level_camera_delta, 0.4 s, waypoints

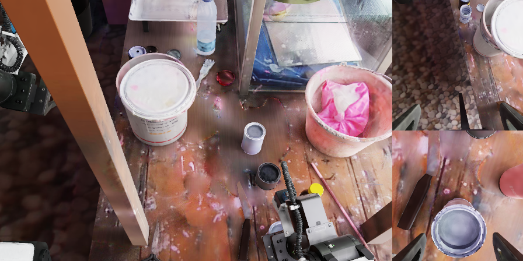R 199 806 223, -10 93 36, 96 0 27, 81. L -317 537 428, 13 86 49, 97 -2 -23, 94. Camera 865, 0 84 54, 100 0 0

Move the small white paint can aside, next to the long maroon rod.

R496519513504500502499 L500500500
